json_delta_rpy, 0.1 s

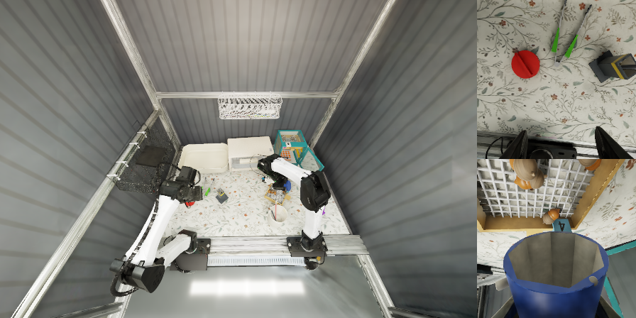R 293 -231 128, -2 -60 -80, 93 -30 20, 61. L 197 282 206, 33 5 -94, 16 -99 1, 60. Camera -115 49 882, 63 0 -77, -1 -100 -1

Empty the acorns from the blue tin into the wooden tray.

{"right": {"position": {"x": 2.4, "y": 10.4, "z": -2.4}, "rotation": {"roll": 3.8, "pitch": -0.5, "yaw": 0.7}, "grip": 0.55}, "left": {"grip": 0.64}}
